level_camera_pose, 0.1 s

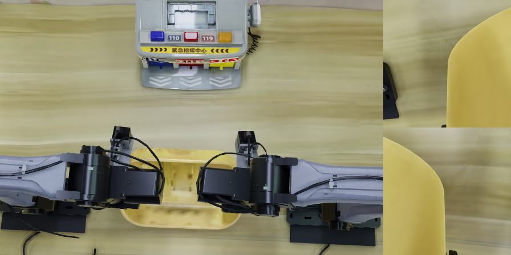R 99 945 94, -6 100 4, 100 6 3, 4. L -137 942 101, 5 100 3, 99 -5 -11, 3. Camera 1053, 0 97 24, 100 0 0
R525736273494600504600506503004 L466736275505600503599495489003

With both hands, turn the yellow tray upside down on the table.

R526733280494595532600506501000 L468733282508595531599494492000
